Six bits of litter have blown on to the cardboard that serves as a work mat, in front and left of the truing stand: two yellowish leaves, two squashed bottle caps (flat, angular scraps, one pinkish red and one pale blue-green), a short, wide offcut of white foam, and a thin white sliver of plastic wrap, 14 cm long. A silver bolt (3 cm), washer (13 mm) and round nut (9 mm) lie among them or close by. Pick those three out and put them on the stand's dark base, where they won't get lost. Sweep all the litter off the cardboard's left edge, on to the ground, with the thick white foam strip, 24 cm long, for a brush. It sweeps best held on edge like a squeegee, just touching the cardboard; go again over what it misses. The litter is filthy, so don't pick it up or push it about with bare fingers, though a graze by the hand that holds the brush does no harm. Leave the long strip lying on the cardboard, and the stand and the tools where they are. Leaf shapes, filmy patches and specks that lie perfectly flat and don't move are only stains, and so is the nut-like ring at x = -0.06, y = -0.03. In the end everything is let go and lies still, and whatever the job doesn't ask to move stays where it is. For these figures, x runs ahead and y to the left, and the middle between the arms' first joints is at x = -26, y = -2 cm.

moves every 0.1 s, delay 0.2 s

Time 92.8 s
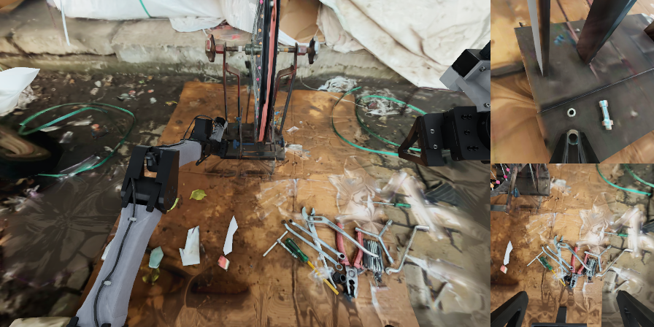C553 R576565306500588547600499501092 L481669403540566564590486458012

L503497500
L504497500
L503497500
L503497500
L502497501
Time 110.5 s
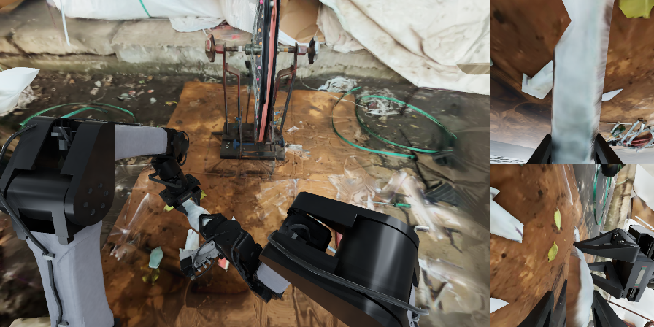C553 R472642308436542565469409529038 L461649319523594475571501570039

R500499500500500500491
R500499500500500500491
R500499500500500500491
R500499500500500500491
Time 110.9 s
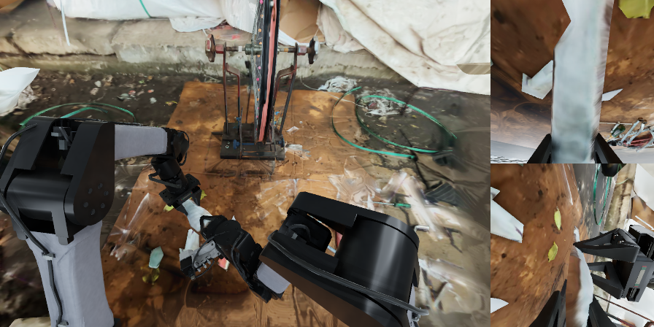C553 R472642308436542565469409529024 L461649319523594475571501570039

R500499500500500500491
R501500500500500500493
R501500500500500500495
R501501499499500500495
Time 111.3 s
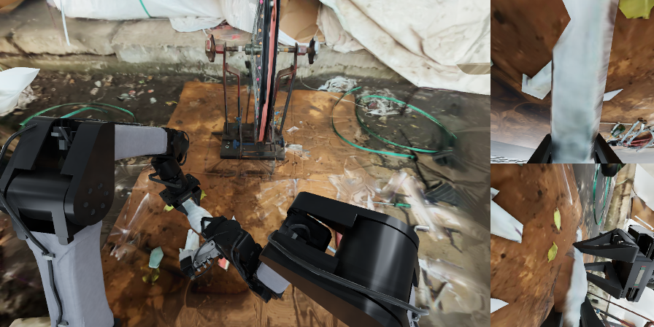C553 R472642308436542565470409529012 L461649319523594475571501570039

R501502499499500500495
R501502499499500499495
R501502499499500499506
R501502499
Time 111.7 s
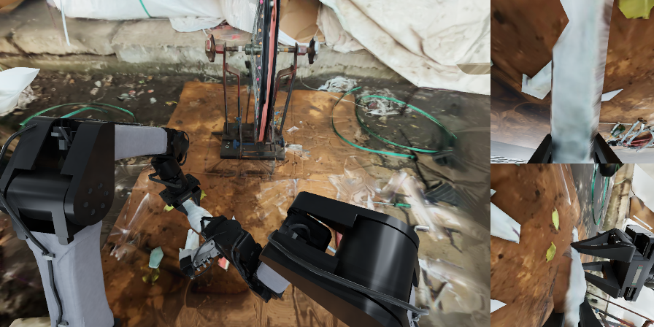C553 R472641308436541565470409529011 L461649319523594475571501570038

R501502499
R501502499
R501502499
R501502499
R501502499
R501502499
R501502499
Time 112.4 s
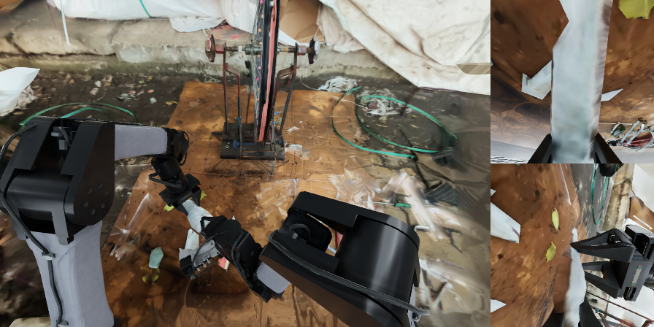C553 R472641308436541565470409529011 L461649319523594475571501570038

R501503499
R501503499
R501503499
R501502499
R501503499
R501503499
R501502499
R501502499
R501502499
R501502499
R501502499
R501502499
R501502499
R501502499
R501502499
R501502499
L500500500500500500535
L500500500500500500535
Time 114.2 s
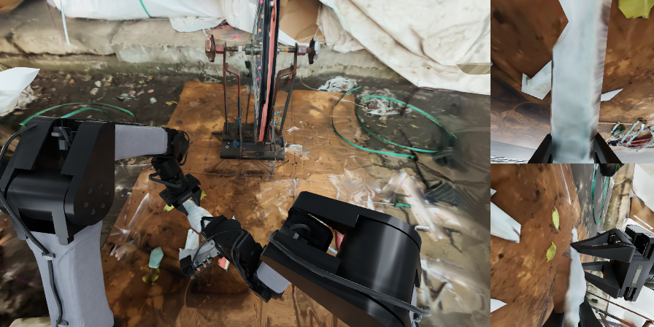C553 R472641308436542565470409529011 L461649319523594475571501570038

R499496502 L500501500500500500519
R495488505504501505500 L500502499
R495487506504501505500 L500503499
R495487506504501505500 L500503499
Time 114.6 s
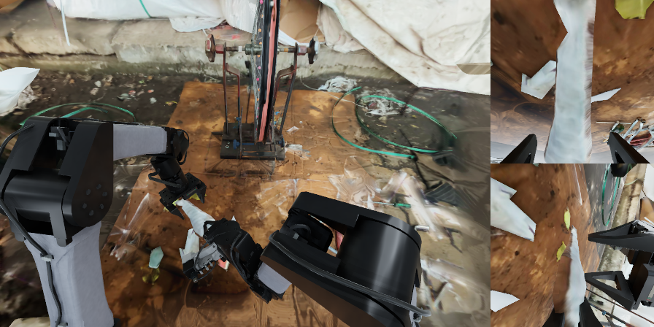C553 R473645307438547563465412532011 L461649320523594476571500570072

R495487505498505511500 L500503499
R495488505492508517500 L500503499
R496490505481515526500 L498504500
R497492504473520533500 L496506502498500500500
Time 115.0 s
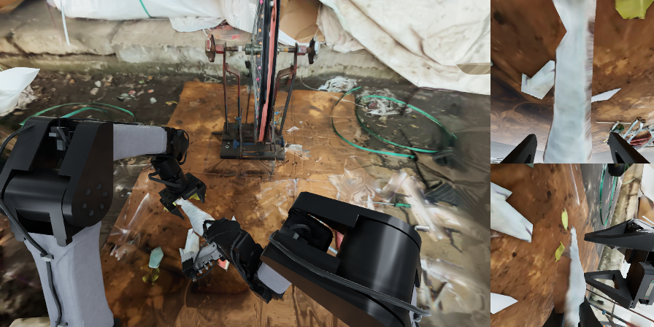C553 R473644307437546563469411534010 L461649320523594476571500570072

R497494503464525541500 L493509504497500499500
R497494503459529547500 L490513506496500498500
R497494503456530549500 L487519502494499498500
R498494503456531549500 L487522498491500498500
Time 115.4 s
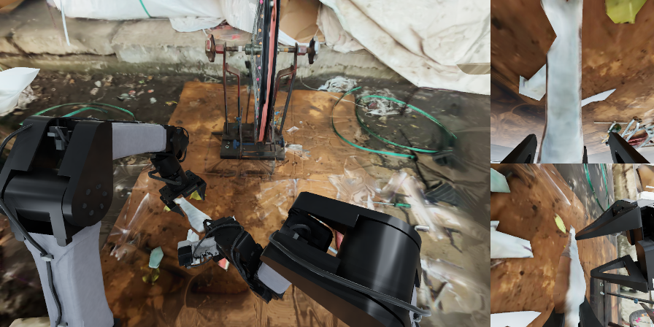C553 R473643307437545563504420560010 L461648323524595479571498570072

R498495503459528545500 L490520495491500497500
R498495503463526542500 L493517495492501497500
R498495503470521534500 L495514491492501497500
R498495503476517528500 L497512490491501497500
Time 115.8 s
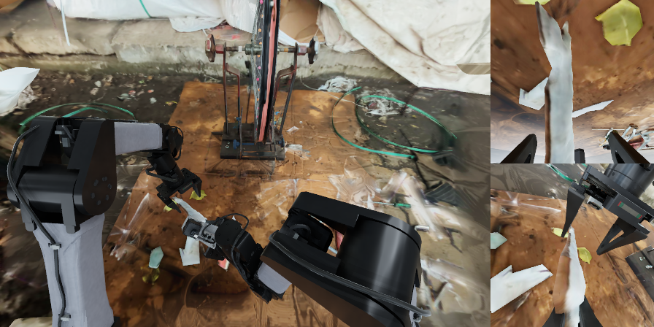C553 R473643307437544563551462577010 L457652327525594478570498571072

R498495503485511519500 L499511488492500497500
R498495503492507512500 L500510487492500497500
R498495503497503507500 L501510486492500497500
R498495503499502504500 L501510486492500498500
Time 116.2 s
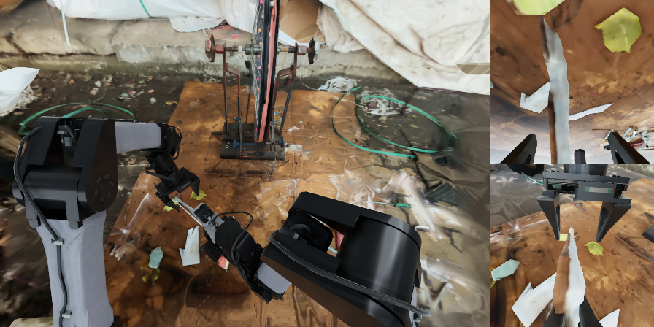C553 R473643308437544563569495572010 L455652328525594478571498571072

R498495503501501503500 L501510486492500498500
R498495503 L501509488493500498500
R498495503 L501505492496500498500
R498497502 L501501496
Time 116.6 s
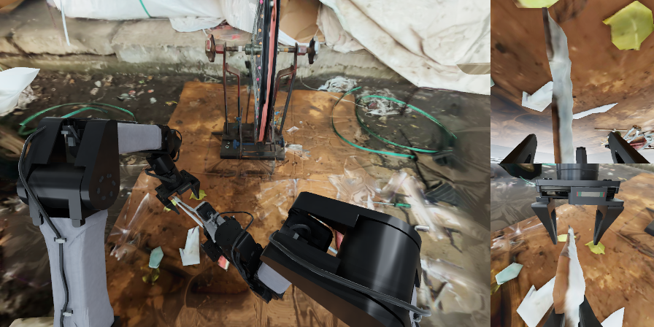C553 R473642308436544564570499571010 L455654326526593474571500571072

R499498502
hold
hold
hold
